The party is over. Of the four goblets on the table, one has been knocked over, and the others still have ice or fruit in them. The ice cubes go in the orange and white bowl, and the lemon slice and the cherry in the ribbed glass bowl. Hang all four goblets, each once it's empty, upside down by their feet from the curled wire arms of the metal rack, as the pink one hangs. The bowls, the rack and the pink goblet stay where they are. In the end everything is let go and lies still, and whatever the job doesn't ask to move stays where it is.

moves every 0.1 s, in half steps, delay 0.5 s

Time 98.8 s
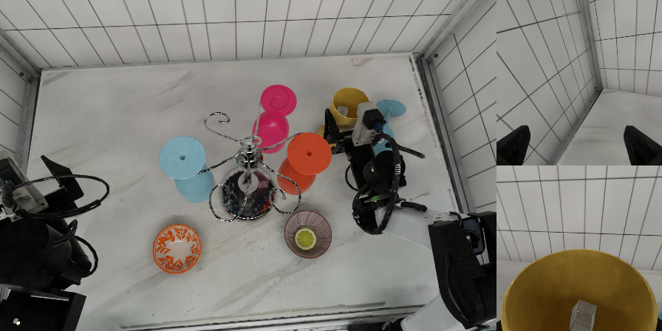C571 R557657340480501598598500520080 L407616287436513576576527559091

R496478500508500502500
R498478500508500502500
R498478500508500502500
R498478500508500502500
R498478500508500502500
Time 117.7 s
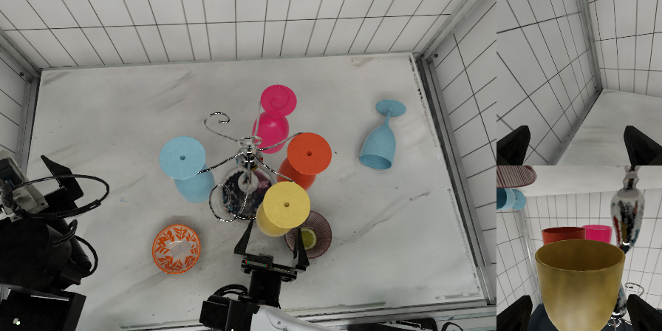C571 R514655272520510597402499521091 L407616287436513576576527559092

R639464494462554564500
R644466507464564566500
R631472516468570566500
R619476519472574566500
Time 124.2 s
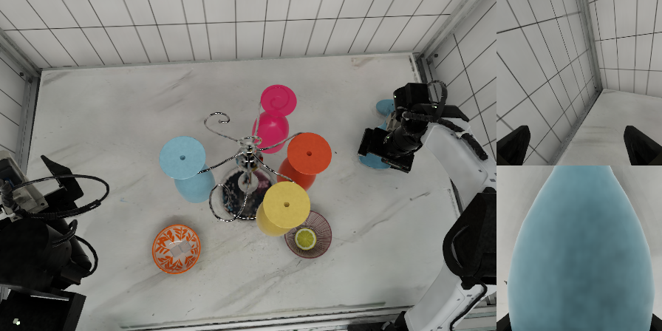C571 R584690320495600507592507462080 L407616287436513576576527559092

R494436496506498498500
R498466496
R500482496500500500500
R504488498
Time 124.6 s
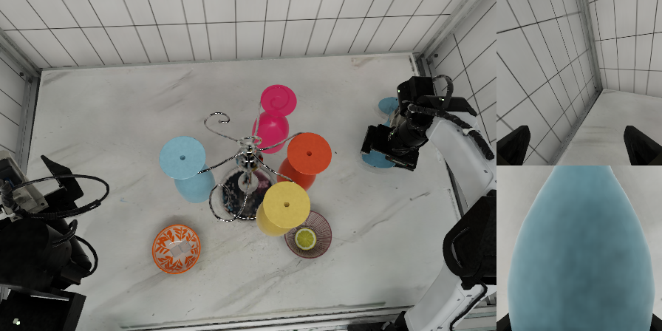C571 R584683319495600504592506462081 L407616287436513576576527559092

R504492500
R502492502
R502492502
R500492502
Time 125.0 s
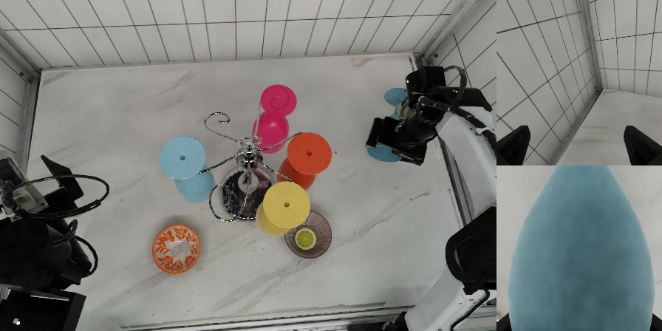C571 R584676319495600506592507462081 L407616287436513576576527559092

R500492502
R500492502
R500492502
R500492502
R500492502
R500494500
R500496498
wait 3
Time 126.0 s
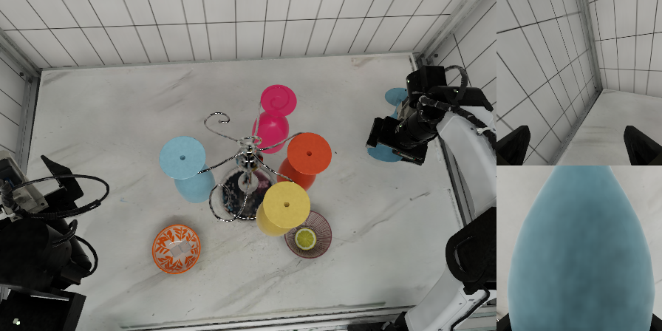C571 R584676319495600506592507462081 L407616287436513576576527559092

R492480504508500494500
R483462509517498489500
R469428516531498484500
R455402521541498480500
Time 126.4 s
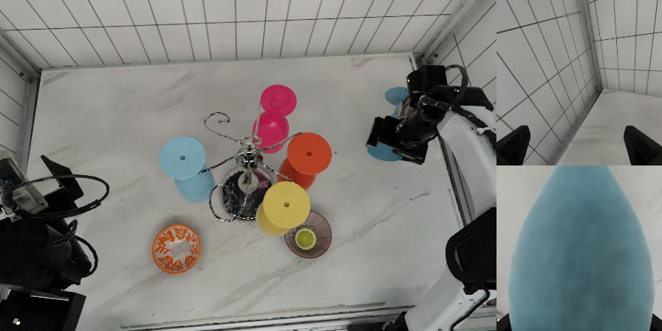C571 R584675319495600506592507462081 L407616287436513576576527559092

R439372522555498479500
R434356526563498480500
R430350524569500480500
R430346524573500482500
R429350518573502486500
R429350514573502488500
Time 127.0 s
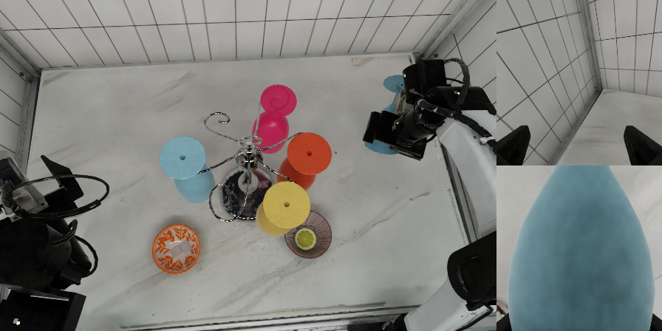C571 R578665321499598519594507467081 L407616287436513576576527559092

R424354505575502491500
R420354497575502493500
R413358485574502497500
R407356478576502499500
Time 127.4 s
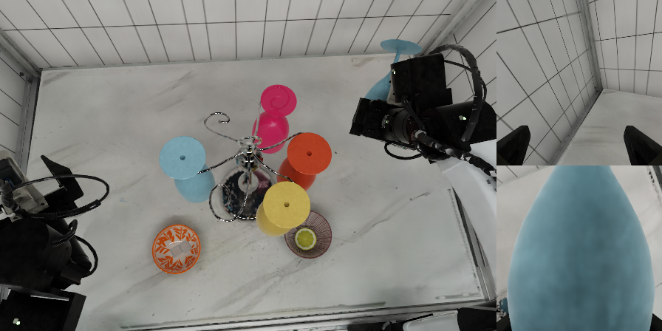C571 R565641322504586550597509477081 L407616287436513576576527559092

R404364466574502501500
R401368456574502503500
R401378444570502504500
R400386434566504506500
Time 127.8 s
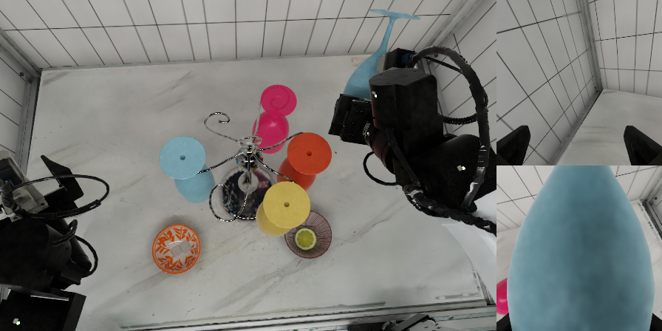C571 R549620319502565576599510489081 L407616287436513576576527559092

R392416427558504504500
R382446425550506503500
R385478417542506503500
R385502411534508502500
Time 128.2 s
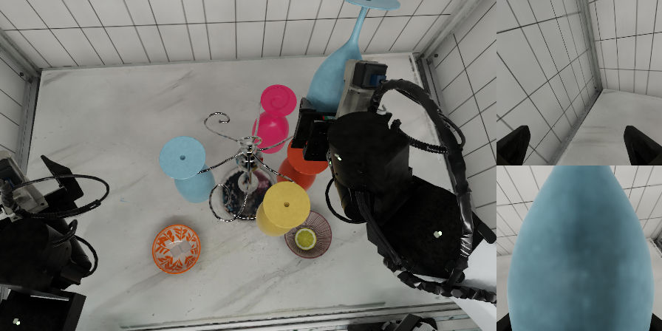C571 R529604311495539592600509502081 L407616287436513576576527559092

R394528403526508502500
R402538398522508503500
R414558397518508505500
R422574397514508505500
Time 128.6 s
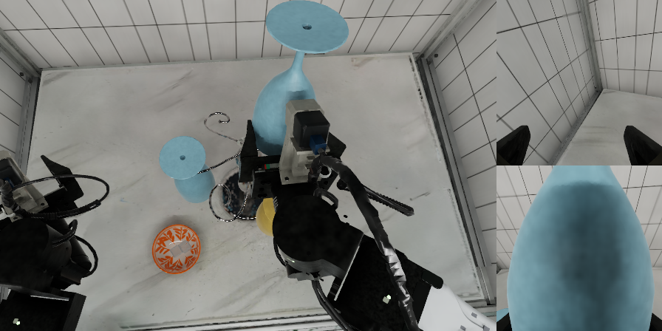C571 R508593297487514598599506513081 L407616287436513576576527559092

R437594408510508503500
R449606419506508500500
R475616448504512498500
R492622471502514496500
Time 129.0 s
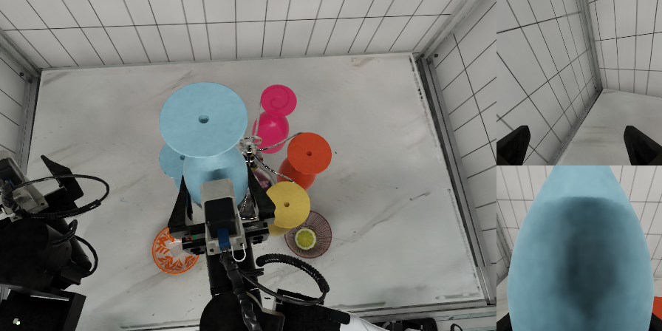C571 R487599280482502598598498518081 L407616287436513576576527559092

R515626509502518492500
R528624534503520488500
R541616547503522488500
R551608555503522488500
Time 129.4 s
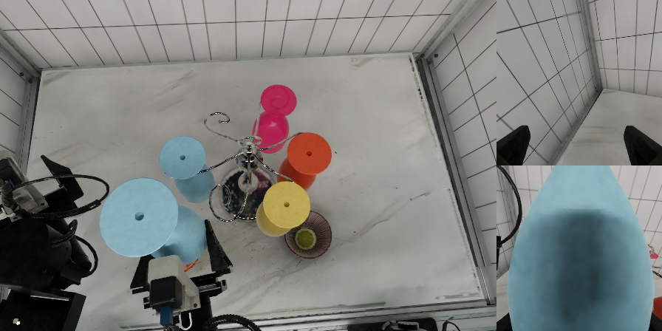C571 R474615265481498598598490519081 L407616287436513576576527559092

R559594556503522490500
R563582552503520490500
R550560541502516496500
R538542528500512498500
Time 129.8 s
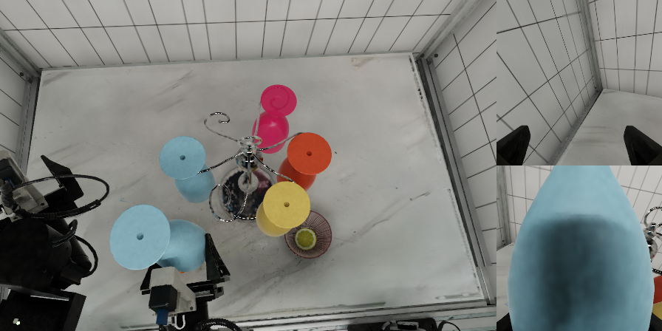C571 R474635265488498599597479511081 L407616287436513576576527559092

R521524511500506502500
R514518501
R510518497
R510516497
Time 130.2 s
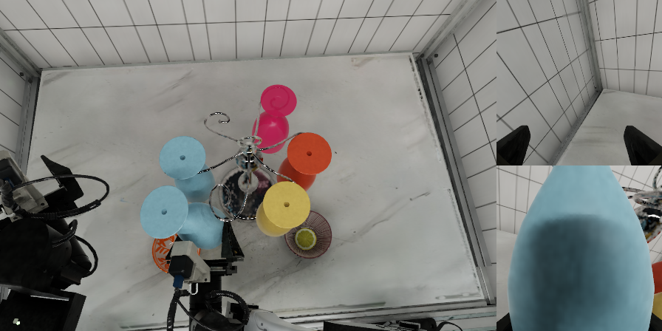C571 R482649275499497600595468500081 L407616287436513576576527559092

R510518497
R508514496
R504512498
R502508498
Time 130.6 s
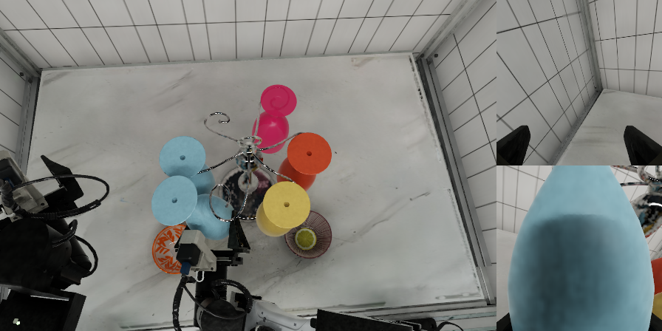C571 R484651279502497600594467497081 L407616287436513576576527559092

R500504498
hold
hold
hold
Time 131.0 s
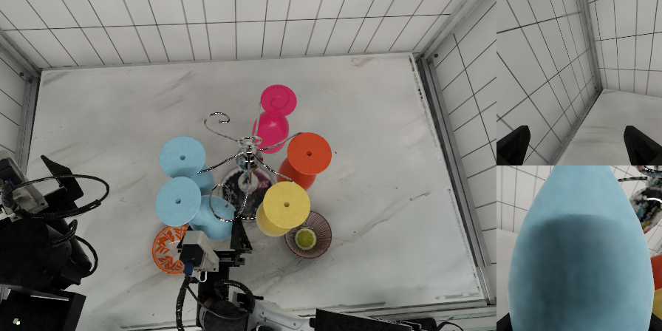C571 R486653278503497600594467497081 L407616287436513576576527559092

hold
R504502506500502502500
R511500515502506504500
R515500525502506504500
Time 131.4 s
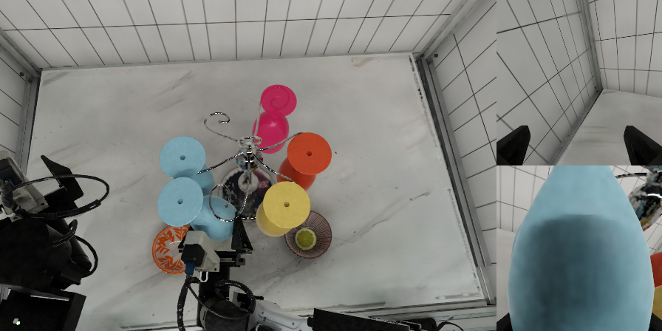C571 R486653278503497600595468496081 L407616287436513576576527559092

R516498533502506502500
R516494539
R512494537502502502500
R508496533502502502500
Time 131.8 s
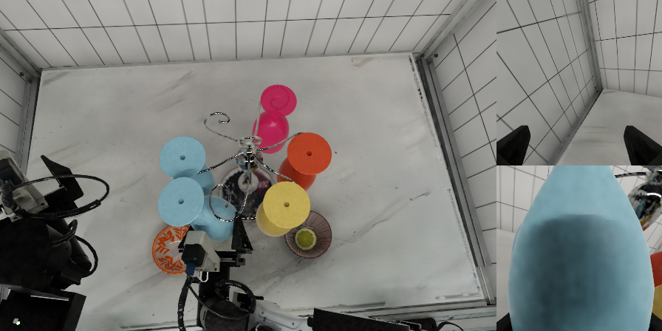C571 R486653278503497600595469496081 L407616287436513576576527559092

R508498531
R508500531502502506500
R508502531501502510500
R508502527503502524500
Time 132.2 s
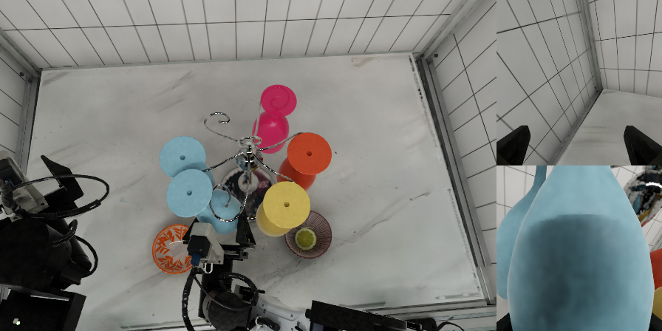C571 R489654282508497600595471492081 L407616287436513576576527559092

R505504522504500534500
R500502504503500542500
R497500488503500546500
R495492480505500544500
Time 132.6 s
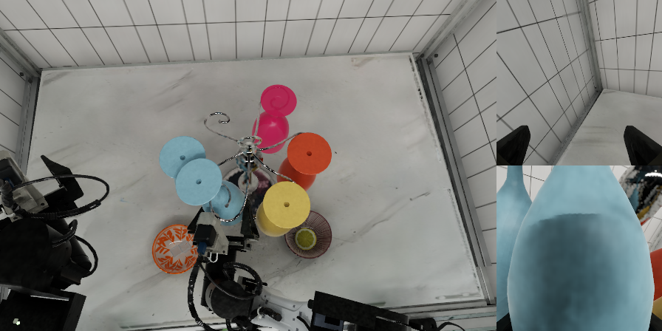C571 R491654286511497599596474489081 L407616287436513576576527559092

R496484474506500540500
R496484472504500530500
R498488474501502520500
R497494476499502512500
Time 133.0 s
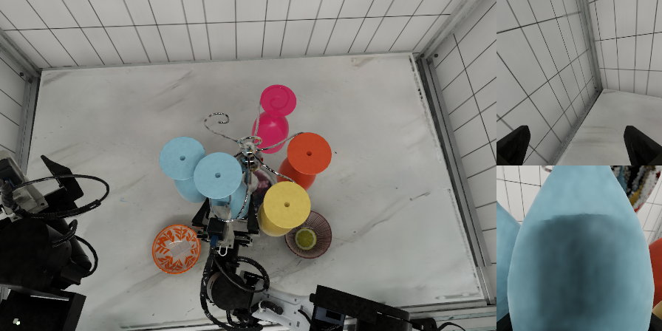C571 R493655289513497599599490487081 L407616287436513576576527559092

R497496476498502508500
R495496476
R493496476
R491496475498498500500
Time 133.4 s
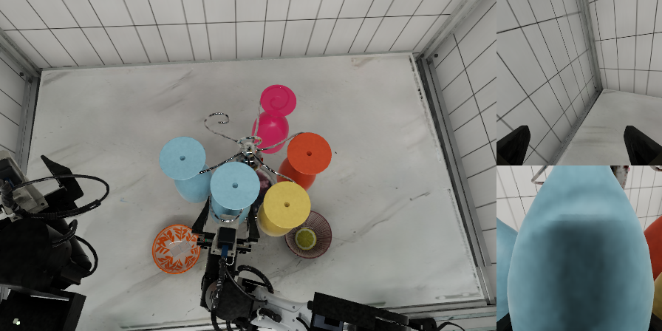C571 R492654285513498599599509487081 L407616287436513576576527559092

R487496477498496500500
R485498479498494498500
R485498479498494496500
R485496479498494492500
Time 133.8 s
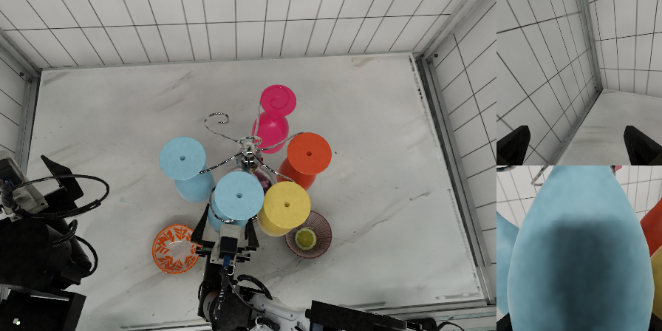C571 R491655281514499599598514487081 L407616287436513576576527559092

R485494479499494488500
R489498485497496480500
R493504492498498470500
R498512496498498472500
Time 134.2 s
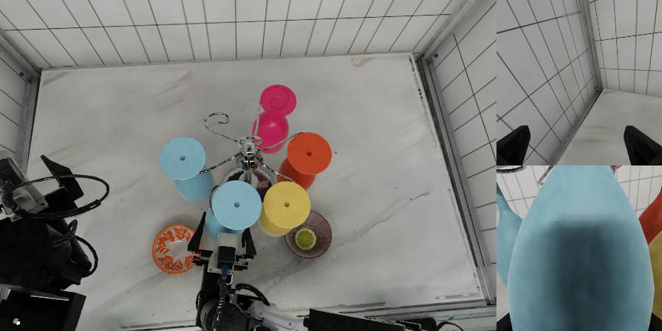C571 R489656277512499599598515489081 L407616287436513576576527559092

R502516496497498476500
R502516496499498482500
R500516496499498484500
R498516496499498486500
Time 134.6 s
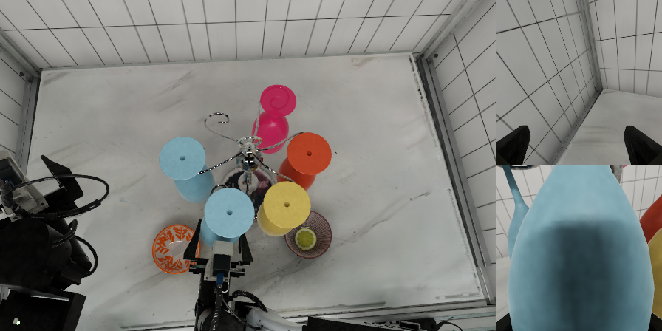C571 R487656274509500600599512491081 L407616287436513576576527559092

R498512496499498488500
R500508502499500490500
R502502508498500492500
R503502510498500492500
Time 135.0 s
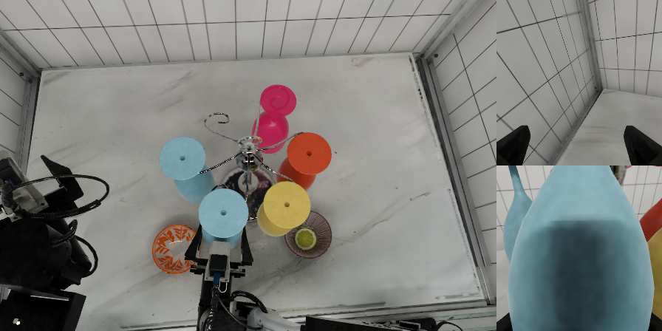C571 R488658274509500600600504491081 L407616287436513576576527559092

R503502510500500492500
R502496508500500492500
R500494506
R500496506
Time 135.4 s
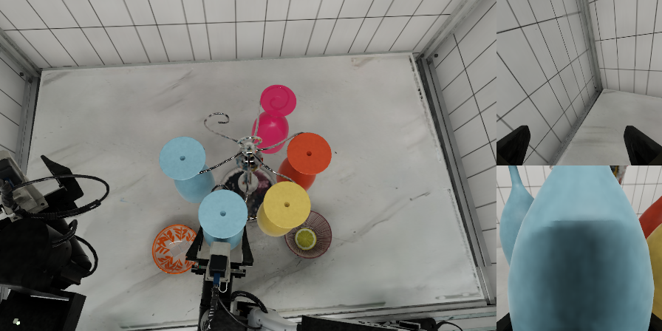C571 R489660274509500600600503491081 L407616287436513576576527559092

R500498506
R500498506
R498498506
R498498506
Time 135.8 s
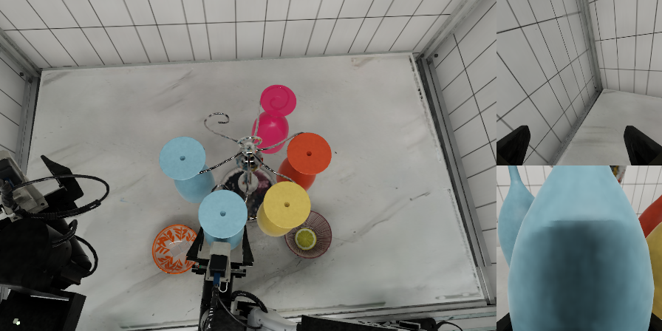C571 R489660274509500600600502491081 L407616287436513576576527559092

R496500504
R496500502
hold
hold
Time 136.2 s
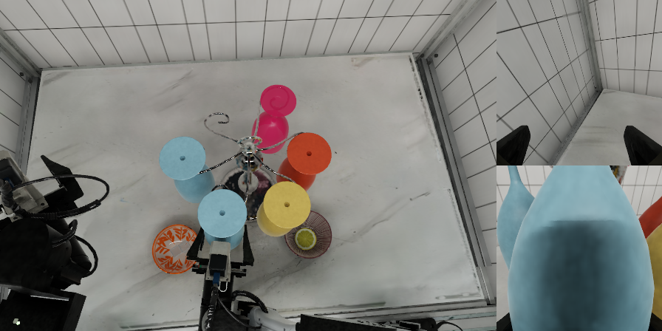C571 R489660274509500600600500491081 L407616287436513576576527559092

hold
hold
R498498500500500502514
R498498500500500502512
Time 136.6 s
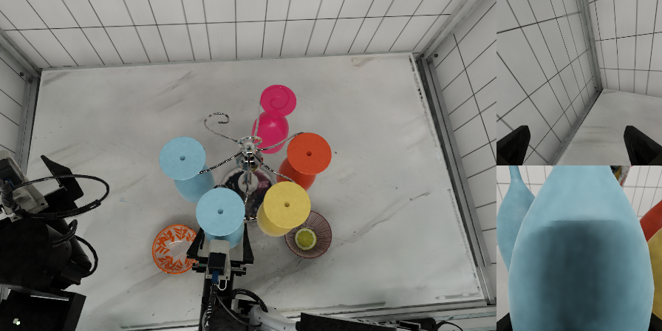C571 R489660275509500600600499491081 L407616287436513576576527559092

R498498500500500502509
hold
hold
hold
R499488482500496506500
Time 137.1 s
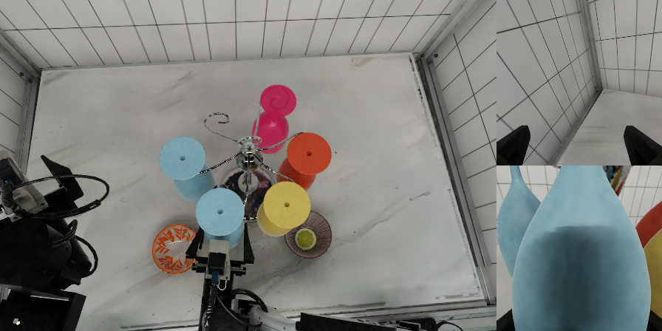C571 R489660275509500600600499491087 L407616287436513576576527559092

R498478466501492510500
R503480454501488510500
R508482442500484508500
R512484443500484508500
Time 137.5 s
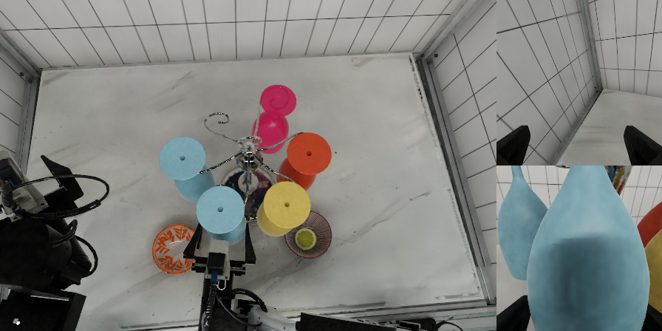C571 R489660275509500600600499491091 L407616287436513576576527559092

R511486447500484508500
R514492441500484506500
R518500435500480502500
R556500431500478498500
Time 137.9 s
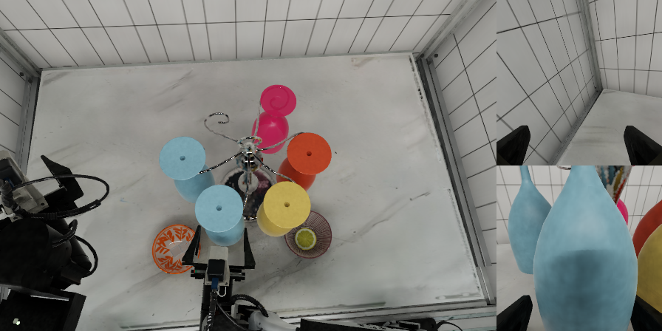C571 R488660271505500600600500495091 L407616287436513576576527559092

R592496436500478496500
R632492468498488492500
R648490499499498488500
R657492526499508488500
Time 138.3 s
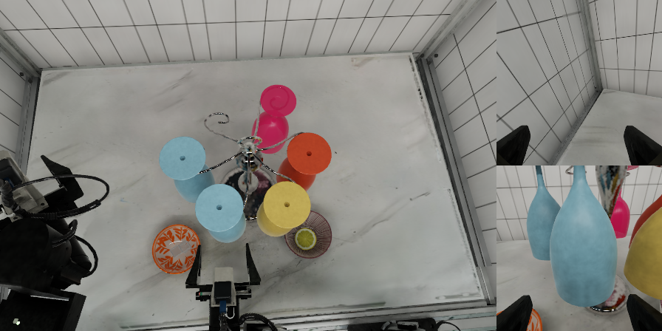C571 R489660262496500600600501504091 L407616287436513576576527559092

R658500536501514486500
R652508543501520484500
R642510545499522484500
R625504556497524486500
